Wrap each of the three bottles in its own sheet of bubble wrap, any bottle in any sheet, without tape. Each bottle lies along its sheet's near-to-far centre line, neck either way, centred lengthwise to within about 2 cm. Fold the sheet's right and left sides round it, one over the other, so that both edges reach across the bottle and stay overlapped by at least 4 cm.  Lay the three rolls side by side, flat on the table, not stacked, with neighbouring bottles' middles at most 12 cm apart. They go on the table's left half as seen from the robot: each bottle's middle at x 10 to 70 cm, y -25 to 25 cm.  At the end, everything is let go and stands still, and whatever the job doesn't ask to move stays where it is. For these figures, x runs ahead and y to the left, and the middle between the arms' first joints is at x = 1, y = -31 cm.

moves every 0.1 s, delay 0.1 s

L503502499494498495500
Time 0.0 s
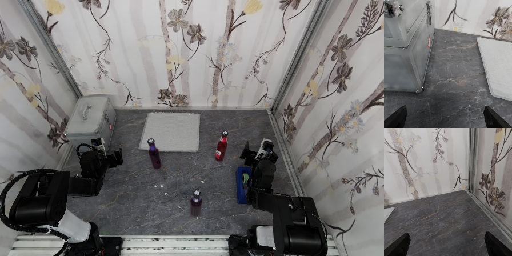C550 R574682373521508597597509479094 L404704379499540592599487506094

L506505498489496490500
L510503497485494485500
L513498497485492483500
L515499493483492482500
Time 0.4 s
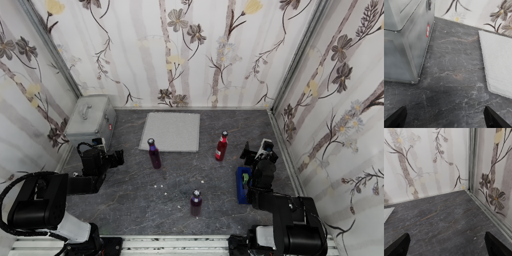C550 R574682373521508597597509479094 L407706379501549587597479511094

L516504488481491481500
L518505485479491481500
L520503484479491481500
L522500485480491481500
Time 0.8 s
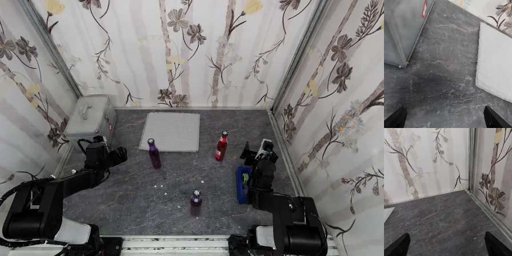C550 R574682373521508597597509479094 L412707376506563578591465522094

L523498485481491480500
L523497485480491480500
L523496486480491480500
L524494489480491481500
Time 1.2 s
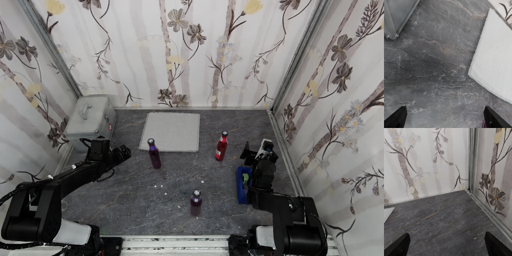C550 R574682373521508597597509479094 L419706373512576564580454539094

L524496490479491481500
L523500490477491481500
L522503489476491481500
L521503489476492482500
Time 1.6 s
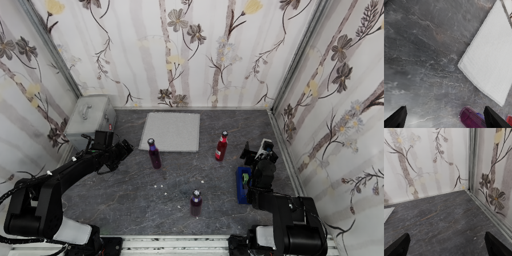C550 R574682373521508597597509479094 L425704373520582554569449551094

L521502489476492482500
L519500489476492482500
L518500488476492482500
L516499487475492482500
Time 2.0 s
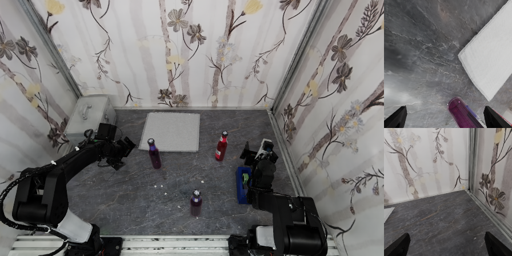C550 R574682373521508597597509479094 L431704372532587538554451568094

L515498486475492482500
L513496486475492482500
L510494486475491482500
L509493486475491482500
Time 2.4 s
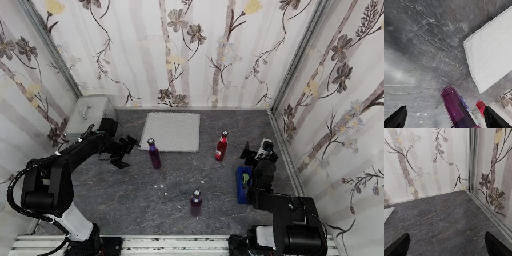C550 R574682373521508597597509479094 L435703371542587525543457579094

L509492486475491481500
L509490486475490481500
L509488487474490481500
L509486488474490481500
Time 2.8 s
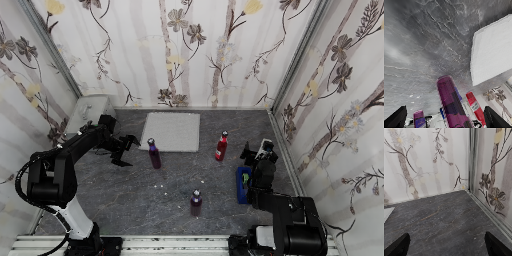C550 R574682373521508597597509479094 L437701371555583511528469591094

L509485489474490481500
L508485489474489480500
L508485490474489480500
L509489490478490483500
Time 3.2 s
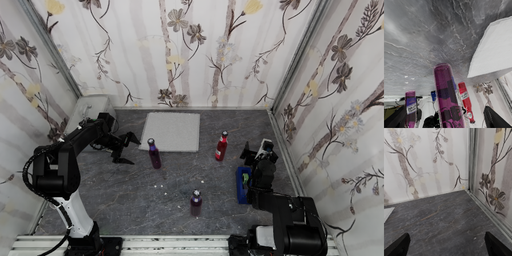C550 R574682373521508597597509479094 L438698371566575503517481597094

L511494491482492487500
L512497491485494489500
L512500493486495490500
L512503493486495491500
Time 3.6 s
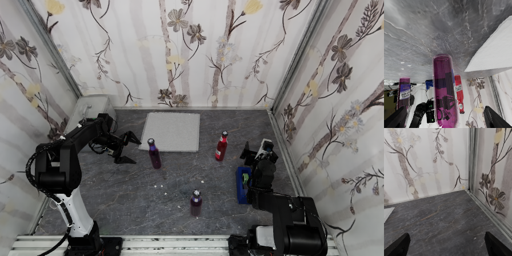C550 R574682373521508597597509479094 L440697370573568500509491599094

L511503493487496492500
L508501494490497494500
L507501493492498495500
L506501493492499496500
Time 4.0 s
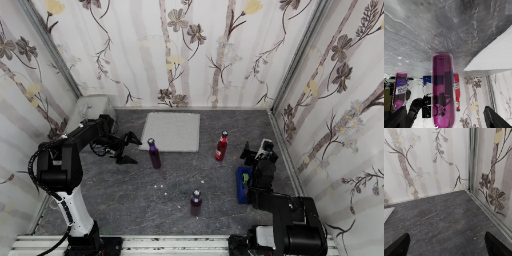C550 R574682373521508597597509479094 L441697371576565499505495600094

L506501492493499496500
L505501492493499496500
L505501492493500496500
L505500492493500496500
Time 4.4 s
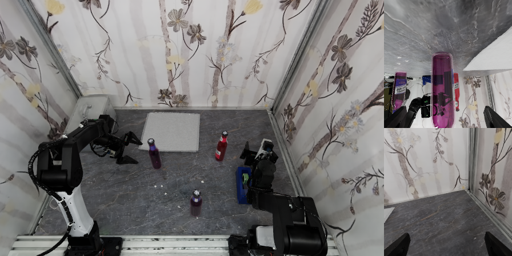C550 R574682373521508597597509479094 L442698371576565499505496600094

L505500492493500496500
L505500492493500496500
L505500492493500497500
L505500492493500497500
L505500492493500497500
L505500492493500497500
L505500492493500497500
L504500493494500497500
L502499495495499497500
L501498497497499498500
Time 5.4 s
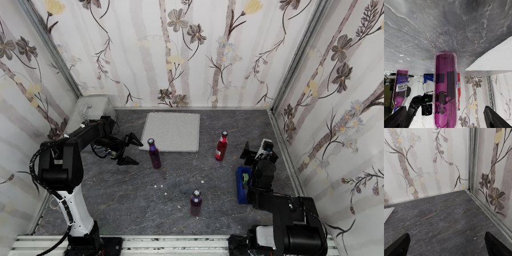C550 R574682373521508597597509479094 L443698369577563496505500600094

L501498498
L500498499
hold
hold
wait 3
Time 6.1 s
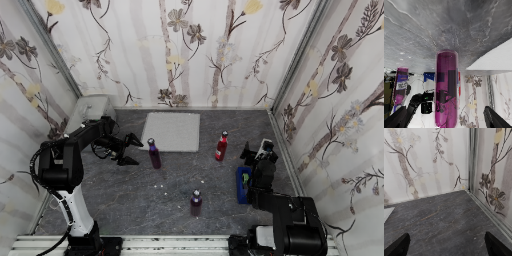C550 R574682373521508597597509479094 L443698369578563496505501600094

hold
hold
hold
hold
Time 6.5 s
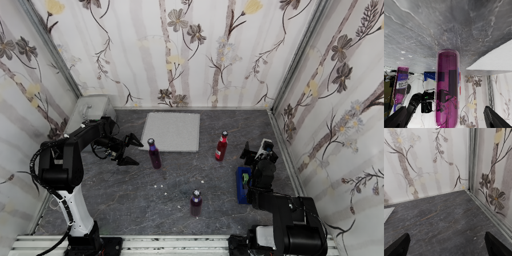C550 R574682373521508597597509479094 L443698369578562495504502600094

L513501500
L526503498
L534505498
L534504497
L526499501504499500500
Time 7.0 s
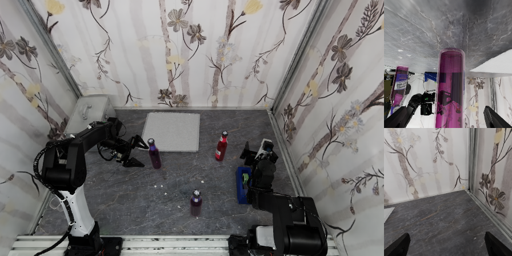C550 R574682373521508597597509479094 L451700367578562492506506600094

L515494505506498500500
L512492505506498500500
L511492504506498500500
L511492502506499500500
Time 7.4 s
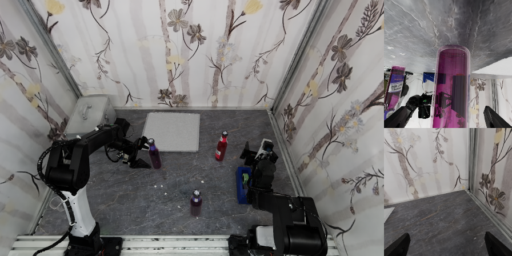C550 R574682373521508597597509479094 L457702367578562492505507600094

L512493500506500500500
L510493501506499500500
L509492501506499501500
L509492502506499501500
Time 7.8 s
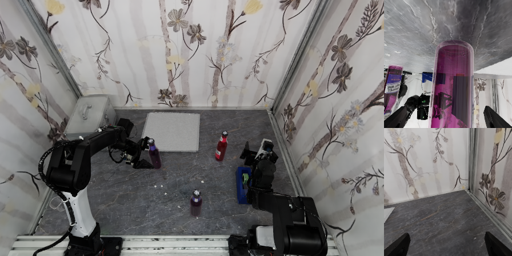C550 R574682373521508597597509479094 L460702367578562492505507600094

L508492502506500501500
L504493502506500501500
L501493502506499501500
L499493502506499501500
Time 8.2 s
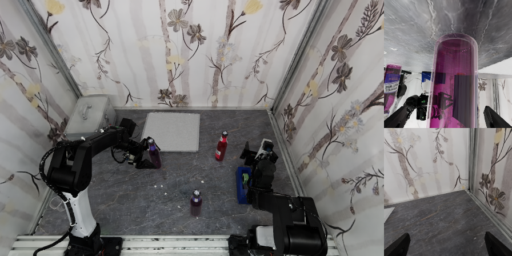C550 R574682373521508597597509479094 L462702367578562492505507600094

L499493502506499501500
L499492502506500501500
L499492502507500501500
L499492502507500501500
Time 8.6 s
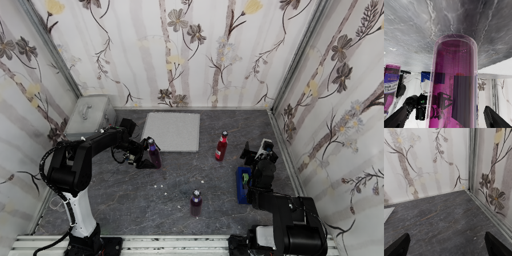C550 R574682373521508597597509478094 L462702367578562492504507600094

L499492502507500501500
L499492501506500501500
L499492501506500501500
L499493501506500501500
L499496501505500502500
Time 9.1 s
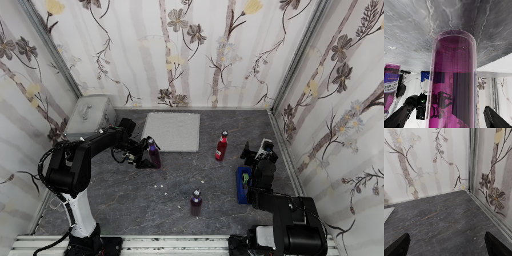C550 R574682373521508597597509478094 L462701367579561494504505600094

L499498501504500502500
L499497501504500502500
L499497501504500502500
L499497501504500501500
L499497501504500501500
L499497501504500501500
L499497501504500502500
L499497501504500502500
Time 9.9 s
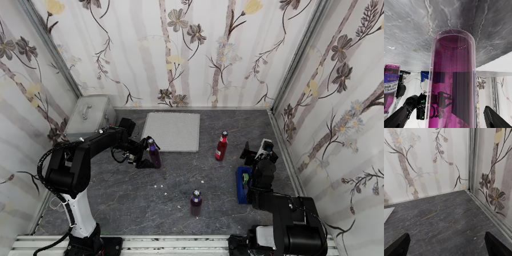C550 R574682373521508597597509478094 L462701367579562494504505600094

L499497501503500501500
L500498501
hold
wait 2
L500498501502500501460
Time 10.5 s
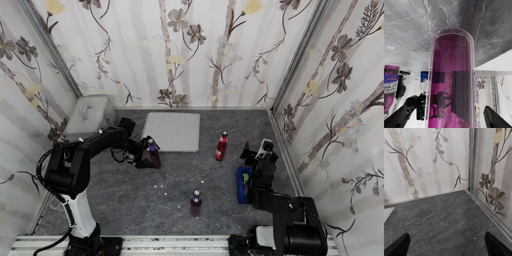C550 R574682373521508597597509478094 L462701367578562495504504600094

L499499501502500501460
L499499500502500501460
L500499500501500501479
L500499498500500501487
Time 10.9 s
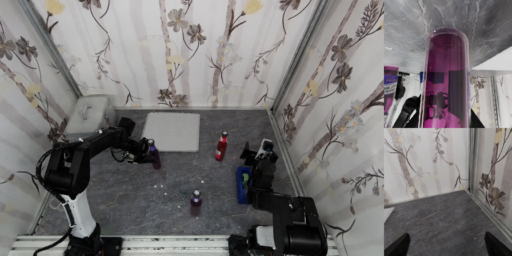C550 R574682373521508597597509478094 L462701368578562496504502600049

L500499499500500501487
L500499499500500501487
hold
hold
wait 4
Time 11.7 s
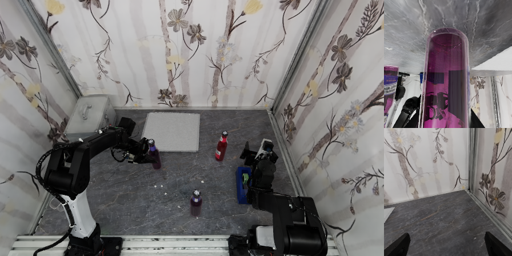C550 R574682373521508597597509478094 L462701368578563496504502600049

hold
hold
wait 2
L501484500502501498490
L503469501504501496490
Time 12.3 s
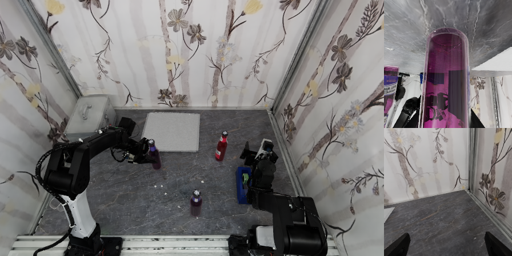C550 R574682373521508597597509478094 L462701367577563496504502600049

L505455502506502494490
L507454505508502492490
L509443508512504491490
L509437508515505491490
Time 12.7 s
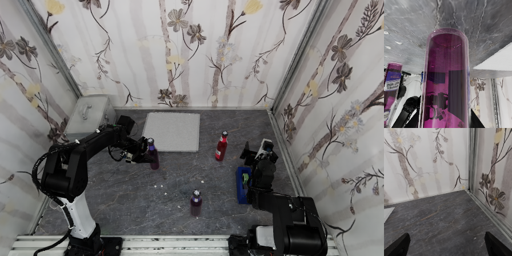C550 R574682373521508597597509478094 L461696366576565495503504600049

L509440507514505491490
L506448505518508496490
L503457502521511501490
R500497515497499500500 L500471502522512504490
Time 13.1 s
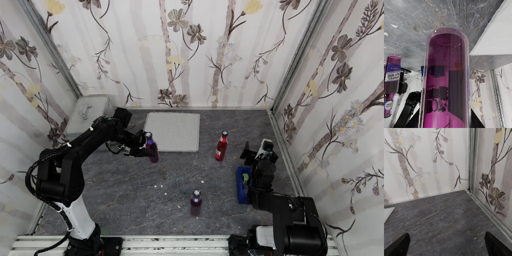C550 R574682373521508597597509478094 L461684367575566499508493599049

R501493529494499501500 L499480503522512505490
R501489543492498501500 L498486504521511505490
R500492533494498501500 L501486507518509502490
R498498531491498501500 L501486508518509501490
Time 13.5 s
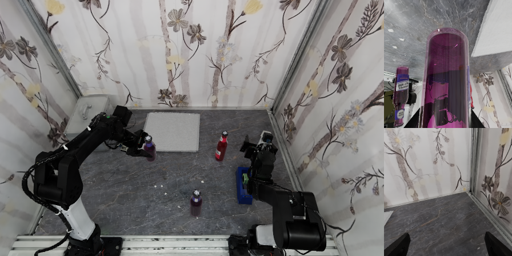C550 R574677383520511597597508479094 L459685365567574500518484597049

R497502532488498501500 L501487508519510502490
R496494542488497501500 L499488508520510503490
R494489544489497502500 L499489507521511505490
R491493542488497502500 L498490507521511505490
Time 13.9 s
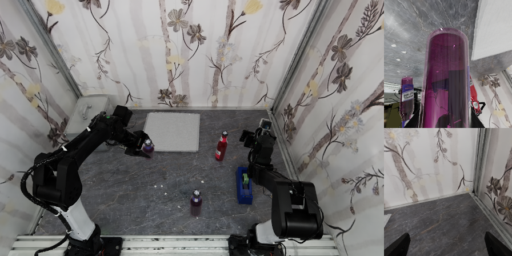C550 R574675393519518596598507479094 L457686365562578502525477594049

R488497541486497502500 L498491510522512505490
R489503527488497502500 L500489511519509502490
R485502525488498502500 L500488514520509502490
R482501526487498502500 L500487516521510503490
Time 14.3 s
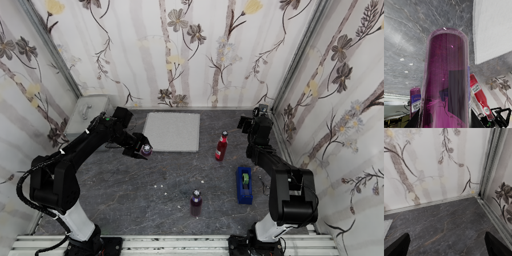C550 R572671405517527595598506481094 L455688364555583505535472589049

R476495535487497502500 L499486517523511504490
R470493532487498502500 L499485518524511505490
R467497525485499501500 L498485518525511505490
R465502520484500501500 L498484520525511506490
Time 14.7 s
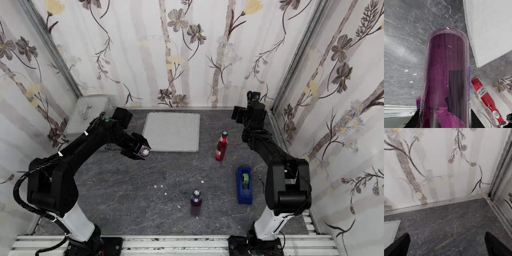C550 R564667416512535593599506485094 L452688364549587510544466583049

R462507514484500501500 L498483521525511506490
R461510508484501500500 L498481523526511506490
R460512504485501500500 L498480523526512506490
R459513501486501500500 L497479523526512506490
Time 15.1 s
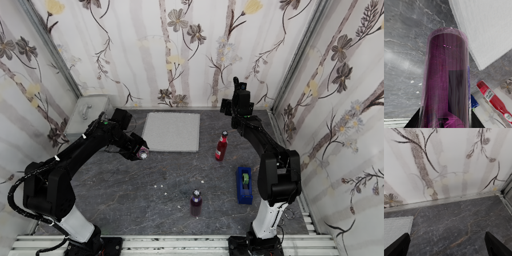C550 R548666422509547588599505488094 L449689365541590517556460573049

R460514499487502500500 L497477523527512506490
R460515497488502500500 L497476523527512507490
R475512497491503499500 L501477523523509504490
R475513496492503499500 L501476524523509504490
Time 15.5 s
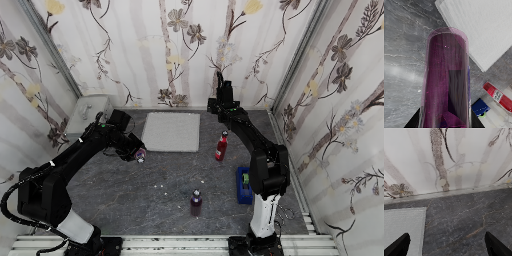C550 R533669422506556583599504490094 L446687365535590524565458563049

R473514496492503499500 L501476525524510505490
R465514497492502500500 L499475524526511506490
R473511497494501500500 L501475524524509504490
R472514494494501500500 L501473526524509504490
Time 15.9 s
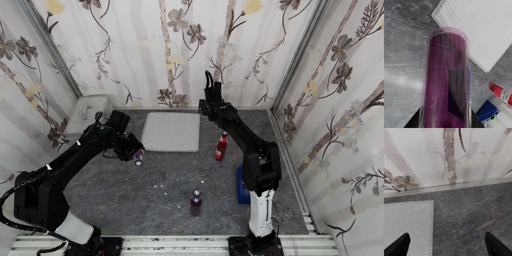C550 R525672421506561579599503490094 L444687365531591529572458555049

R472515494494502499500 L501472528525509505490
R466516495494502499500 L500472528527510506490
R474513496495502499500 L502473526524509504490
R472516493494501499500 L502471527525509505490
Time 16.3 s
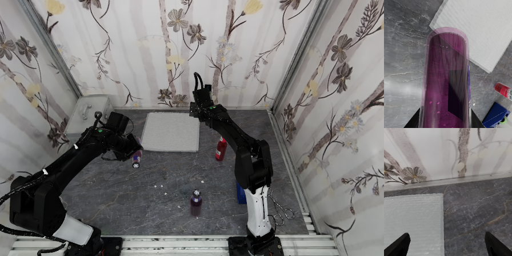C550 R513676419505565576600503491094 L442686365527590535579458545049

R473517492494502499500 L502470529526509506490
R467519492494502499500 L500470529528510507490
R477516493495502499500 L501470528525508505490
R474519490495501499500 L500472527524508506490
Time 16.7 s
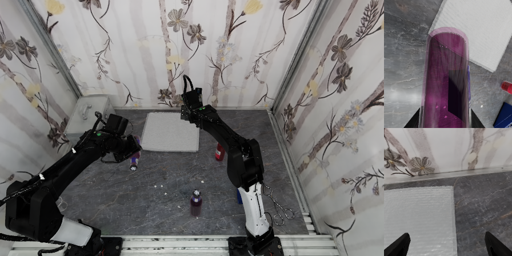C550 R505680418504568573600502492094 L441686366524589540585461536049

R475520489495501498500 L499474526524509508490
R469521489495501499500 L497478523524510510490
R477517492496502498500 L499476523522508507490
R475519489496502498500 L497477523522509508490
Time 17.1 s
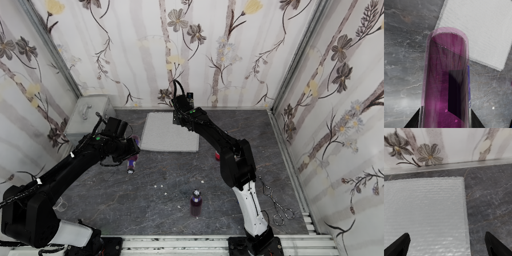C550 R496686414503571570600502494094 L439687364519588543590467527049

R476521488496502498500 L496477523522510510490
R472523486495502498500 L494481520522511512490
R479519489496502498500 L497478522520508509490
R478521486496501497500 L497479522520509509490
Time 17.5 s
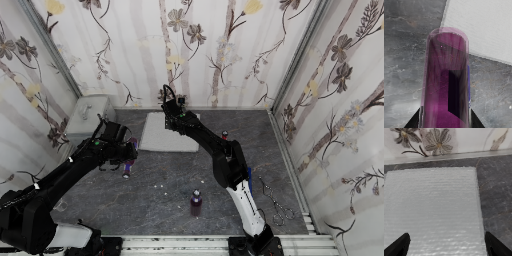C550 R485692410502574567600502495094 L435690362513588545596477517049

R479523485496502497500 L497479522520510509490
R475526484496502497500 L494482518520512511490
R481521487497502497500 L497480520519509508490
R483527485497502497500 L501476525519506505490
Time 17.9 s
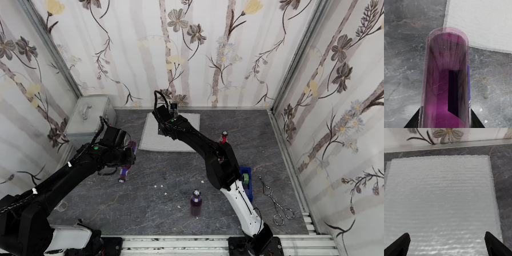C550 R478697406502576564600501496094 L433692359510588546599485508049

R486530486497502497500 L504472530519504501490
R485534487497502497500 L505472530518502500490
R490539491498502497500 L505473529518502499490
R495539494499502497500 L505473529517501499490
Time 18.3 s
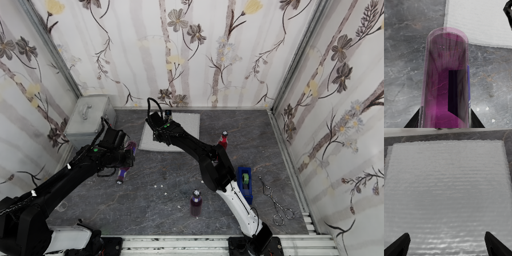C550 R472704402502578562600500496094 L432692359508588546599488504049

R501536498500502497500 L505473529517501498490
R503533502501503498500 L505473529517501498490
R502532502501503498500 L505473529517501498490
R502533502501502498500 L505473529517501498490
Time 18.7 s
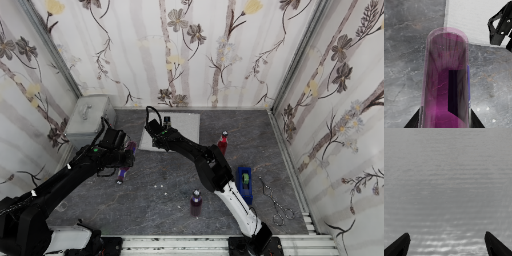C550 R471714400503579561600500496094 L432692359508588547599489504049

R505534498498502496500 L505473529517501498490
R506532495497501495500 L505473529517500498490
R507529493496501495500 L505474527516500498490
R507524493496501495500 L505476524515500498490
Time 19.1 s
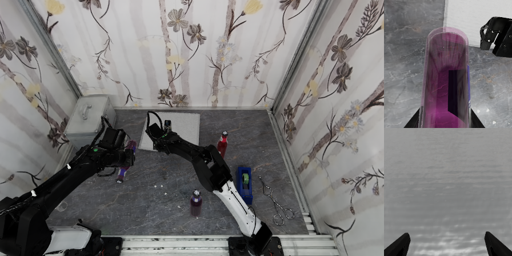C550 R471720400503579561600499496094 L432691360508587549599489503049

R509528490494500494500 L505478522513500498490
R510531488493500493500 L505479522512500497490
R510533487492500493500 L505480521512500497490
R511536485491500492500 L506480521512500497490
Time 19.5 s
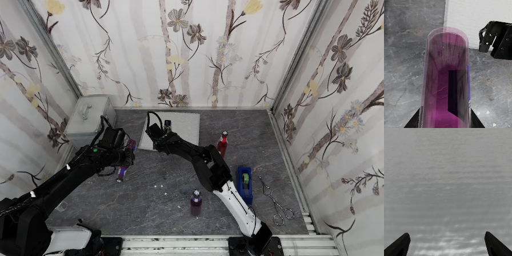C550 R471720401503579562600500496094 L432690361508586550599489503049

R512538484490500492500 L506480521512500497490
R512541483490500491500 L506480521512500497490
R513542483489500491500 L505480521512500497490
R512542483489500491500 L506480521512500497490
R513542483489500491500 L506480521512500497490
R513542483489500491500 L506480521512500497490
R512542482489500491500 L505480521512500497490
R512542482489500491500 L505480521512500497490
R513542483489500491500 L505481519511500497490
R513542483489500491500 L505482518510500498490
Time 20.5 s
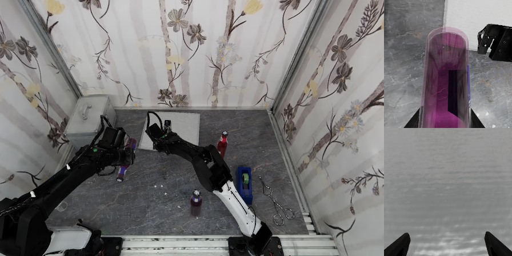C550 R471720401503578562600500495094 L433690362509585552599489502049

R513542482489500491500 L505482517510500498490
R512542482489500491500 L505482517510500498490
R515546468484499490500 L504483517510500498490
R517551454479498488500 L505482517510500498490
R517552452479498488500 L505483517510500498490
R521548439476498488500 L505483517510500497490
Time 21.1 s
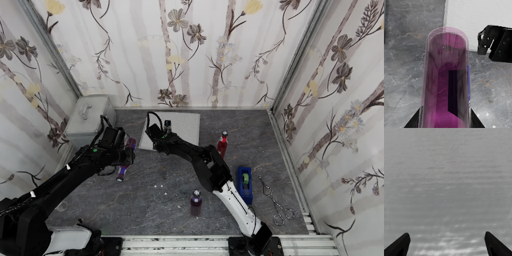C550 R471720400504578562600500495094 L432690362508585552599489502049

R521548442476497488500 L505483517510500497490
R520548447477497488500 L505483517510500497490
R522546441476497489500 L505483517509500497490
R522546444477497489500 L505483516509500497490
